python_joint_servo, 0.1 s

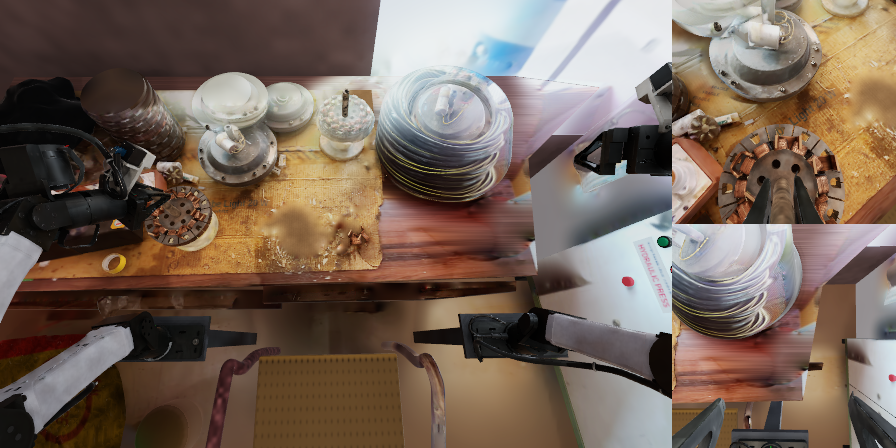R joints -14 77 99 -85 -6 -12, 272 -445 304, 46 1 -89, 0 -100 -1, 92. L joints 9 63 49 -44 28 35, 281 362 166, 55 -39 -74, -57 -82 2, 14. Camera 3 6 708, 36 -1 -93, -1 -100 0
right.servo_j([-0.245, 1.352, 1.722, -1.484, -0.113, -0.204])
right.gripper.move(0.092)
left.servo_j([0.150, 1.093, 0.857, -0.765, 0.496, 0.606])
left.gripper.move(0.014)

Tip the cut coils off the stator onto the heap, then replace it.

left.servo_j([0.153, 1.089, 0.928, -0.803, 0.497, 0.584])
left.gripper.move(0.000)
